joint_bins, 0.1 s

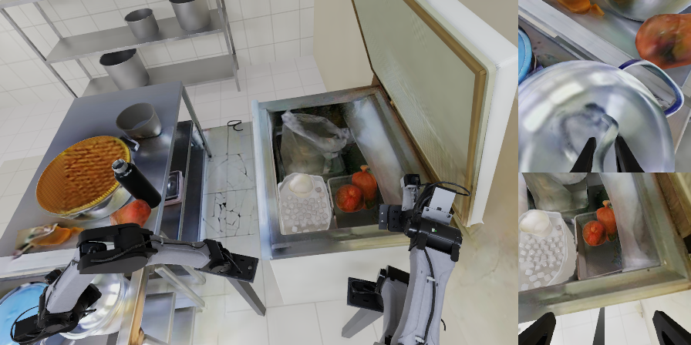R joints -13 36 44 -60 -12 -15, 193 -253 529, 63 8 -77, 12 -99 0, 92. L joints 130 119 85 -43 46 68, -184 651 425, 45 57 -69, 82 -57 6, 19. Camera -220 -49 1243, 55 25 -80, 24 -96 -14

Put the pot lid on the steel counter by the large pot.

128 128 128 128 128 128 255 122 122 132 133 125 114 0
